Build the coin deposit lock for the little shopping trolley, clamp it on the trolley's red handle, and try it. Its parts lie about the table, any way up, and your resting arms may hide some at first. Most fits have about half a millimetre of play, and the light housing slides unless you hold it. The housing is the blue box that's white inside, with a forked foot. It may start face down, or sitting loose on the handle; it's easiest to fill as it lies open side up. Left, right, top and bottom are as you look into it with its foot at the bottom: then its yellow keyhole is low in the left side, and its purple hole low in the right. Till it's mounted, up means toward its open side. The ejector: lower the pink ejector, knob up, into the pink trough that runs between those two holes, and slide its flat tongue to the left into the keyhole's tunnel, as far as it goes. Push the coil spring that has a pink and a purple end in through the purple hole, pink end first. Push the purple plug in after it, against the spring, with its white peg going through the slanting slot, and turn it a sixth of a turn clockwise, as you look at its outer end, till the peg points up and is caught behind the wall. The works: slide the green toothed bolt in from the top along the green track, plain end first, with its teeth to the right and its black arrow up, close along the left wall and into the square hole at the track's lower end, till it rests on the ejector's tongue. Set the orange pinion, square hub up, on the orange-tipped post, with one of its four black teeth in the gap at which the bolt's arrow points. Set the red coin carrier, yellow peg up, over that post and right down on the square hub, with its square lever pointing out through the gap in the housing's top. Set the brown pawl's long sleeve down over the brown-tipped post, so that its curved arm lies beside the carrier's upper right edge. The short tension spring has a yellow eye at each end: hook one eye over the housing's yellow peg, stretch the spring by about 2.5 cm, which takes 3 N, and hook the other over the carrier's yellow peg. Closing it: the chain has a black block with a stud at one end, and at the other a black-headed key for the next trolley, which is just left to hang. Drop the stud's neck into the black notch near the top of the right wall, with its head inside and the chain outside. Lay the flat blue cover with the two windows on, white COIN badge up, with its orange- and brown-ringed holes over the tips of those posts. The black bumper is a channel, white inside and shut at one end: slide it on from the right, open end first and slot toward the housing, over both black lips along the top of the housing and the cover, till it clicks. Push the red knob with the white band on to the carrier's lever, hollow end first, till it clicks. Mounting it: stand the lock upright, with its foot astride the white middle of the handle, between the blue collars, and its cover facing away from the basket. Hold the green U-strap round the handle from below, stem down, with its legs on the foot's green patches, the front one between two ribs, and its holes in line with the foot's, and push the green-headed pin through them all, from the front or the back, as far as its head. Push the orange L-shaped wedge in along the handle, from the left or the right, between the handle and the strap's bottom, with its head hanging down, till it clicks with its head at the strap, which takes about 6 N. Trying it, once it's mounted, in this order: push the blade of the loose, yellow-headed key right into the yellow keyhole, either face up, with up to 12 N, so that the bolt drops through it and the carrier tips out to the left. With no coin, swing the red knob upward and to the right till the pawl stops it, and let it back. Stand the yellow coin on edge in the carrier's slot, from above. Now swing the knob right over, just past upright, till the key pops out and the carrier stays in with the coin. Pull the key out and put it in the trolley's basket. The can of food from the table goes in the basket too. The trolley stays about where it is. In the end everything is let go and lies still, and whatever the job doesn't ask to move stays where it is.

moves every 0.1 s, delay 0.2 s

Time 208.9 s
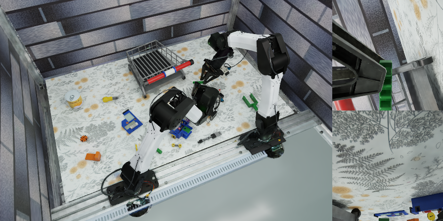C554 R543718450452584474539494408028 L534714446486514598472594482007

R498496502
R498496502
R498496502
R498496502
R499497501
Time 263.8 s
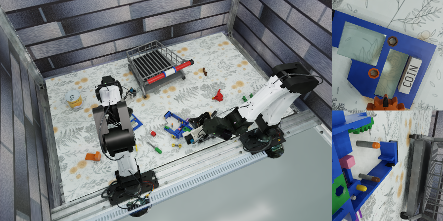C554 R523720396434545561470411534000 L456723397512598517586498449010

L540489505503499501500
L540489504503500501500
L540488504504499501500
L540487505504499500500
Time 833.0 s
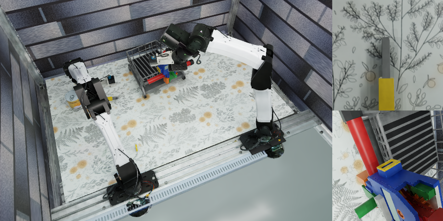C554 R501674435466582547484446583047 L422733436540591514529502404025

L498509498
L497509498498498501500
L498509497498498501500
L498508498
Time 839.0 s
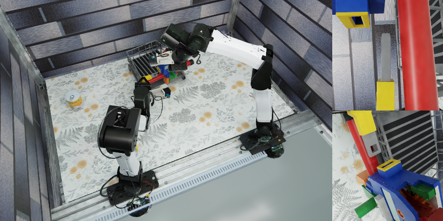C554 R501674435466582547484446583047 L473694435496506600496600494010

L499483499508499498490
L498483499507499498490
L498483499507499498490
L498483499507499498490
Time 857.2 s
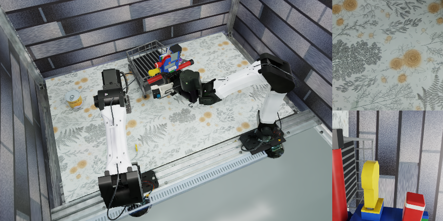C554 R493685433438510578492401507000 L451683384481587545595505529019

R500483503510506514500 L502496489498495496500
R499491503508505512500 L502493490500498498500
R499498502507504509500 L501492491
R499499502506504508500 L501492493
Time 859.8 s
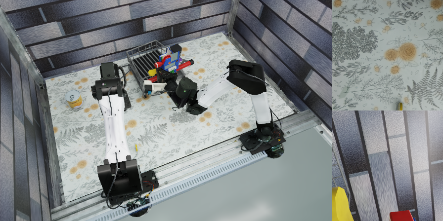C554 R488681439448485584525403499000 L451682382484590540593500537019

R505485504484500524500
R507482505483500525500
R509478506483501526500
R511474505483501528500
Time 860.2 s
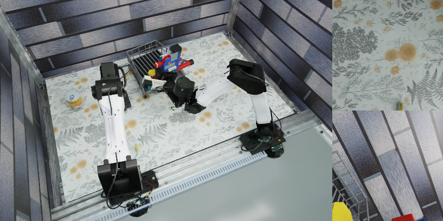C554 R487682440450489586543411513000 L451682383484590540593500537019

R512473506483501528500
R513474506483502528500
R515475507483502528500
R516474508483503529500
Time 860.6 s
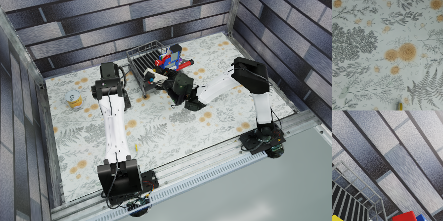C554 R488679440451492587561426528000 L451682383484590540593500537019

R518473509484503529500
R518472509484503529500
R522469512488504524500
R526467515491505520500
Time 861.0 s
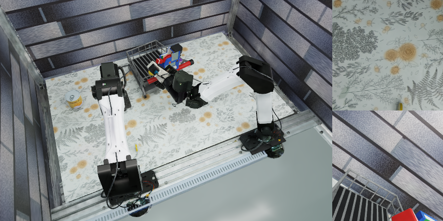C554 R488677440451495587575447539000 L451682383484590540593500537019

R525472515495505514500
R521477514497505510500
R517484511498505506500
R515488509499504503500
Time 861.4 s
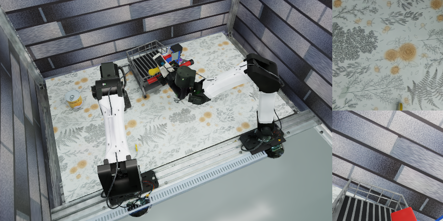C554 R491671441452494588582461542000 L451682383484590540593500537019

R514488509499504502500
R514488509500505502500
R513489508500504503500
R510492505500503502500
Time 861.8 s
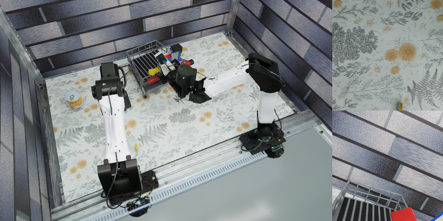C554 R492670442453495588583462542000 L451682383484590540593500537019

R505497502
R505497502
R505497502
R504497502
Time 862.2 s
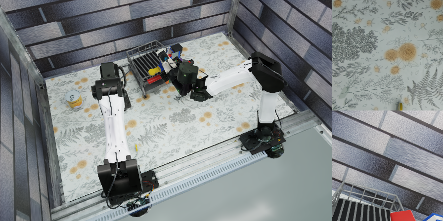C554 R494669443454495589583462541000 L451682383484590540593500537019

R504497502
R504497502
R504497502
R500501500504502495500
R496504498508503489500
R492507495512503484500
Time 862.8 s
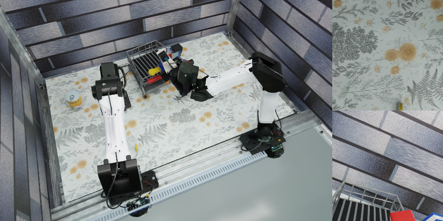C554 R494669443454495588583461541000 L451682383484590540593500537019

R489510493515503481500
R487513493516503479500
R486515491516502477500
R485518490516500475500
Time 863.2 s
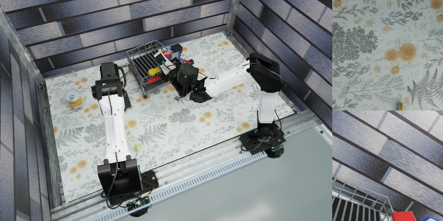C554 R494669443456491589578446533000 L451682383484590540593500537019

R484521490516499473500
R483523489516498472500
R481526489516497471500
R481529488516496470500
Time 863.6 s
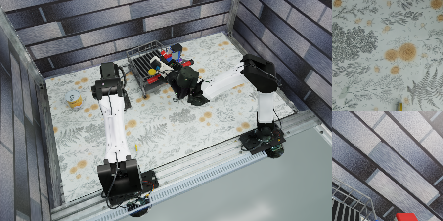C554 R493670443458486590567429521000 L451682383484590540593500537019

R480531488515496469500
R480533488515495468500
R479533489516495468500
R480532489516494469500
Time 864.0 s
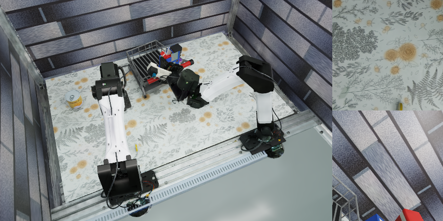C554 R493673443457485589550414509000 L451682383484590540593500537019

R480532490516494469500
R481532489516493469500
R482535488516494468500
R485535484512494474500
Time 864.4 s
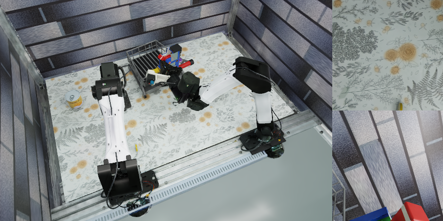C554 R493675442455482588531405497000 L451682383484590540593500537019

R487534482508494479500
R488533481504494484500
R488532480503494486500
R489530481502494488500
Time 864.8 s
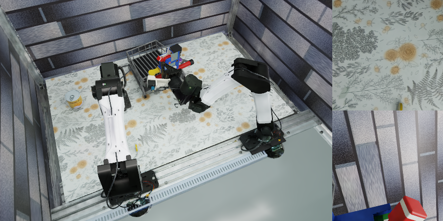C554 R494677440452481586519403489000 L451682383484590540593500537019

R489529481501494488500
R489527481501494489500
R487522479502493490500
R485519480502493491500
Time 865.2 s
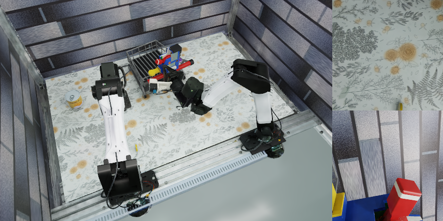C554 R497680440454483587515402489000 L451682383484590540593500537019

R484516482502492492500
R484516483502492493500
R484516484502492492500
R483516484502492492500
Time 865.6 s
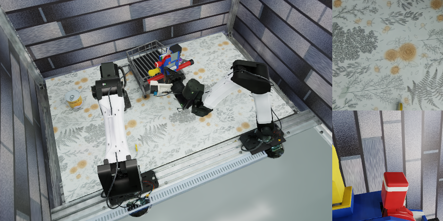C554 R497681439454483587515402488000 L451682383484590540593500537019

R483516484502492492500
R484516486502493492500
R487516490501494493500
R491514495501496494500
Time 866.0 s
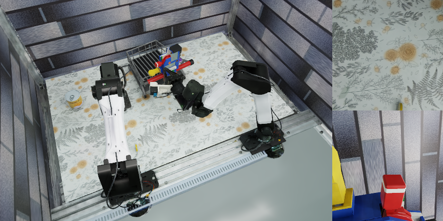C554 R495681436451483585514402488000 L451682383484590540593500537019

R494510498500498496500
R497505499
R499502500
hold
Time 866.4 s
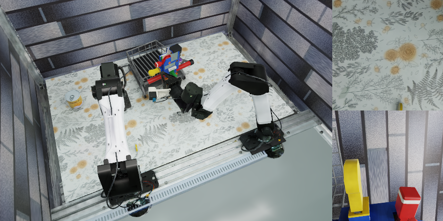C554 R493685435447485584509401488000 L451682383484590540593500537019

hold
hold
R512497498 L507512494497502498504
R524495495498501502500 L514525488493504497500
R534492493498502503500 L519534484491505495500
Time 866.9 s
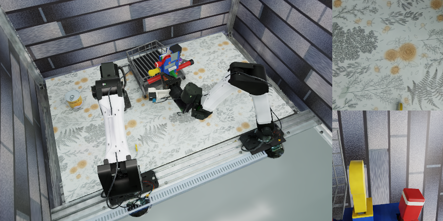C554 R493685434447486583507401488000 L451683382484591539593500537020

R539477497496504508500 L521534482491506494500
R540470502495505511500 L521532482492506494500
R541471506494507511500 L522532482492506494500
R526477515493507510500 L522532481492506494500
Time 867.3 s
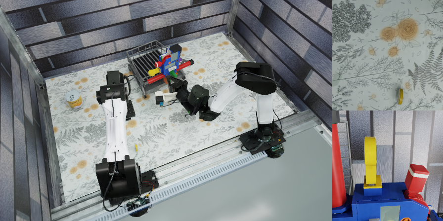C554 R502685432446488583506401490000 L456695376490596528595501531022

R512482522493507508500 L521531481492506494500
R501486525494507507500 L519528483493505495500
R499485523495506506500 L515520487495503495500
R500487515496504506500 L511518492497502496500
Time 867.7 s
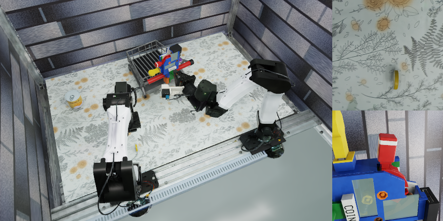C554 R507680435451489586512401495000 L462707370496598517597500524022

R502492509497503504500 L508516496499501497500
R504493507498503504500 L507515497
R505490506499503504500 L506512499500501498500
R505489506499503505500 L505509500
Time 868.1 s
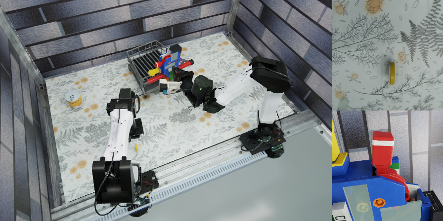C554 R506680438452491587513401497000 L464713367498599513598499522022

R505488506500503505500 L505508500
R505489505500503505500 L505508499
R504490504500502504500 L504508498499500498500
R504492502500501503500 L504508498
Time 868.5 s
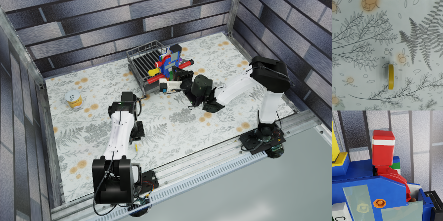C554 R506679439453491588514401497000 L465716367498599513598499522022

R503493501 L504506499
R502495500 L504504498
L504501499
L503500498
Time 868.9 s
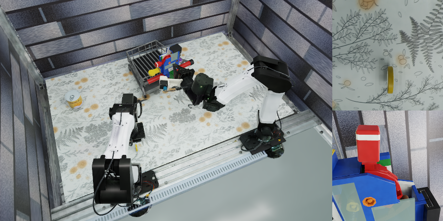C554 R507677439454490588516401497000 L465718367499599513598499522022

L503501497
L503500497
L503501497
L502500498
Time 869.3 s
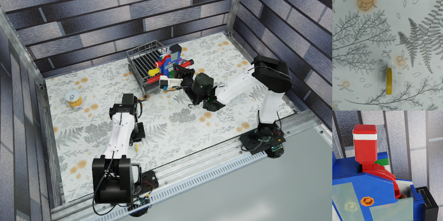C554 R507677439454490588517401497000 L465718367499599513598498522022

L501500498
L500500498
L500500498
hold
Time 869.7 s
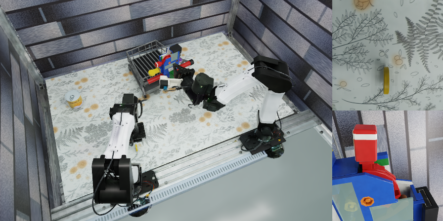C554 R507677439454490588517401497000 L466718367500599513598497522022

L500510503501501500500
L501517508502501501500
L501518509
L501516512504501501500
L500513513505500500500
L500513511504500500500
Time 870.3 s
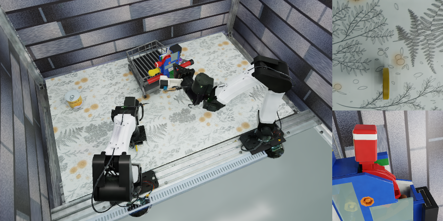C554 R507677439454490588517401497000 L467724367500599511598497521022

L500510510504500500500
L499508508503500500500
L499507506
L499508504501500501500
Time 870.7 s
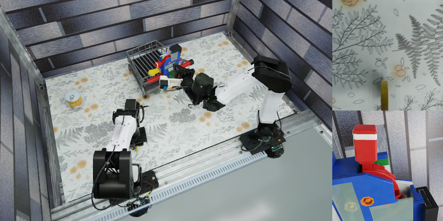C554 R507677439454490588517401497000 L467728367500599512598497521022

L499508503
L499508503
L499504504
L499502505
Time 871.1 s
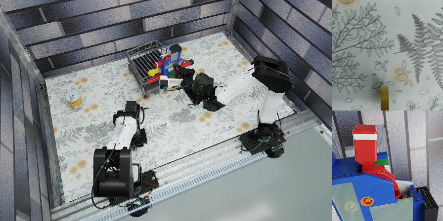C554 R507677439454490588517401497000 L467730367500599511598497521022

L499500506
L499500505
L499500504
L499500504
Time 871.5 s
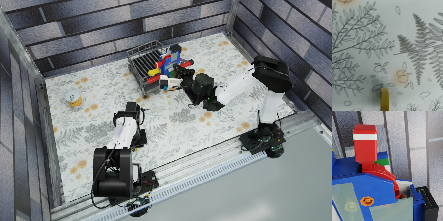C554 R507677439454490588517401497000 L467731367500599511598497521022

L499500504
L499500503
hold
hold
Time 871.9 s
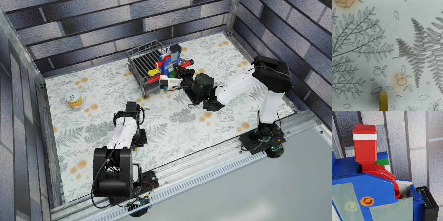C554 R507677439454490588517401497000 L467731368500599512598497521022

hold
hold
L499500500499500500477
L499500500499500500477
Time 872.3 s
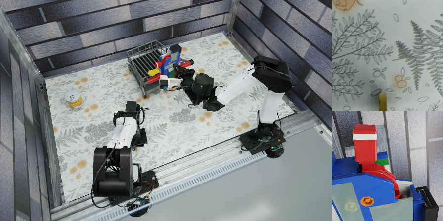C554 R507677439454490588517401497000 L467731368500599513598497521022

L499500500500500500491
L500500500500500500495
L500500500500500500495
L500500500500500500495
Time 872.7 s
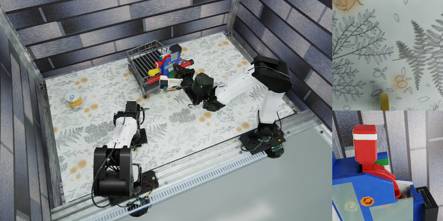C554 R507677439454490588517401497000 L467731368500599512598497521005

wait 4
L498481500
L497462501500501499495
L491445512504506496495
L486438519507512492495
L491443524508518489495
L502449527508523488495
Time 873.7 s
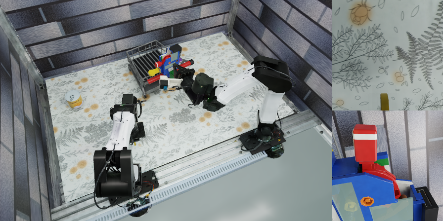C554 R507677439454490588517401497000 L462717373501598518598495521005

L513454531510527487495
L517454535512527487495
L519454537514525487495
L521453539515524487495
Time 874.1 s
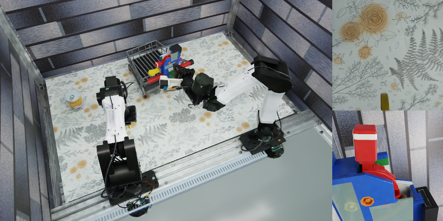C554 R507677439454490588517401497000 L461702384514596525599485500005

L523454540516524487495
L524455540517523488495
L525456540517523489495
L527456539518523489495
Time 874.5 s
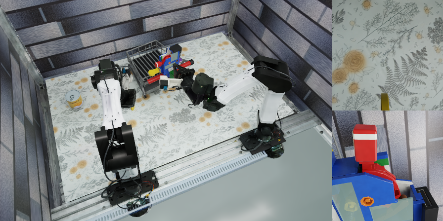C554 R507677439454490588517401497000 L464690398529589534595478477005

L529457540519523489495
L532458539519523490495
L533458539520523490495
L534458540521522491495
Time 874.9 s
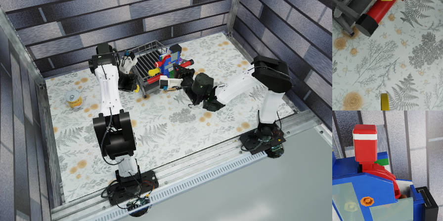C554 R507677439454490588516401497000 L469679412542581541587477457005

L533460538521521491495
L533462537521520492495
L528468529518517493495
L529470529518516493495
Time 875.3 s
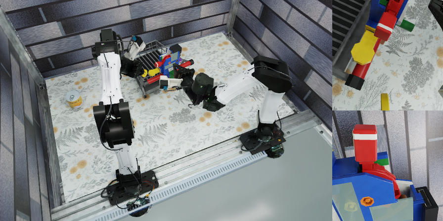C554 R507677439454490588516401497000 L477670424554572545576481438005

L531470530519517494495
L529471528518515494495
L531474527517514494495
L531477524516513494495
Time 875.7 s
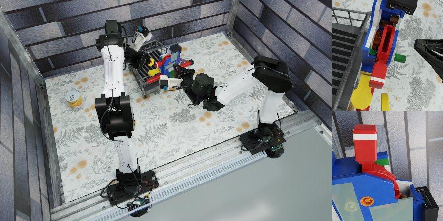C554 R507677439454490588516401497000 L483665433561564546567488427005

L530478523515512495495
L527480521514511495495
L522482516512509496495
L517488511510507496495
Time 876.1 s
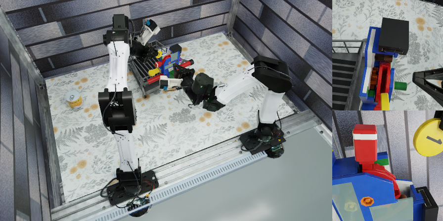C554 R507677439454490588516401497000 L490662440567558546561494421005

L514492507509506496495
L512496506507506496495
L511499504506505496495
L511497503506505497495
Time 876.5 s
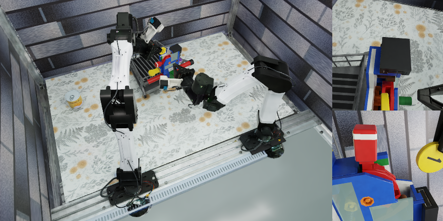C554 R507677439454490588516401497000 L493663443568556547559497419005

L512498502506505497495
L511495501506505497495
L510493500506505497495
L508489499506504497495
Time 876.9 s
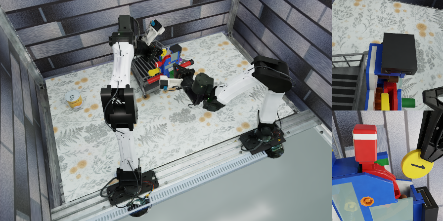C554 R507677439454490588516401497000 L494666444569555547558497418005

L508487499506504497495
L508487498505504497495
L508487497505504497495
L508487497505504497495
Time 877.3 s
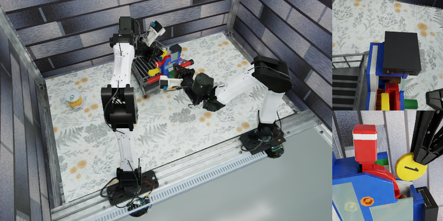C554 R507677439454490588516401497000 L494667445569555547558498418005

L507488497505504497495
L505490497504503498495
L503492497503502499495
L502493497
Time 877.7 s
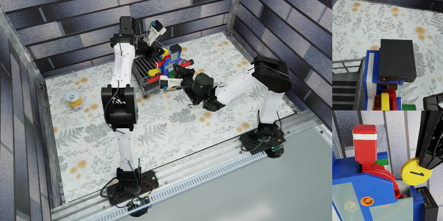C554 R507677439454490588516401497000 L496665445572552547555499417005

L501496498
hold
hold
L499502501
